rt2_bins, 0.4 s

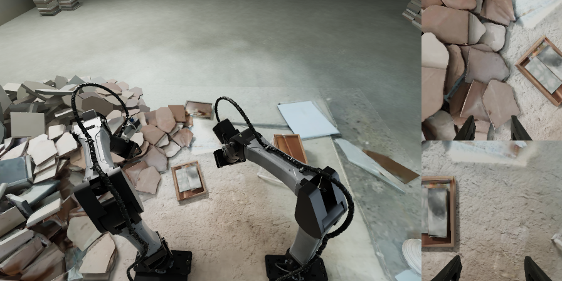R 344 10 161, 37 14 -92, 32 -95 -1, 67. L 349 374 207, 45 -23 -87, -43 -90 1, 39. Camera -101 43 824, 64 4 -77, 4 -100 -2

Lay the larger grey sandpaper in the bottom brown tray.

1 128 128 128 128 128 128 68 128 128 128 128 128 128 147
